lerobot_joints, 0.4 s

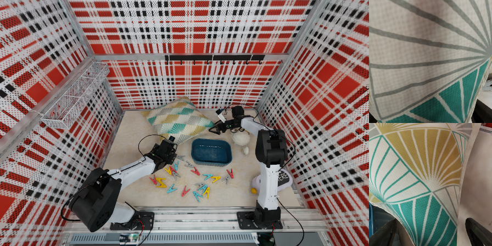R joints 3 131 101 -31 -50 -30, 515 -145 75, 25 79 -56, 78 -50 -36, 91. L joints -31 86 43 -11 -23 3, 335 174 65, 66 6 -75, -32 -88 -35, 91. Camera -51 54 800, 64 0 -77, 0 -100 0
{"right_j1.pos": 3.0, "right_j2.pos": 131.4, "right_j3.pos": 101.2, "right_j4.pos": -31.3, "right_j5.pos": -49.8, "right_j6.pos": -29.8, "right_grip.pos": 100, "left_j1.pos": -31.1, "left_j2.pos": 86.4, "left_j3.pos": 42.8, "left_j4.pos": -11.0, "left_j5.pos": -22.7, "left_j6.pos": 2.9, "left_grip.pos": 100}

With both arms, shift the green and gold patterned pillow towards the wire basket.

{"right_j1.pos": 3.3, "right_j2.pos": 132.3, "right_j3.pos": 101.3, "right_j4.pos": -31.3, "right_j5.pos": -50.3, "right_j6.pos": -29.4, "right_grip.pos": 15, "left_j1.pos": -30.7, "left_j2.pos": 86.5, "left_j3.pos": 42.8, "left_j4.pos": -8.7, "left_j5.pos": -22.6, "left_j6.pos": 3.5, "left_grip.pos": 14}
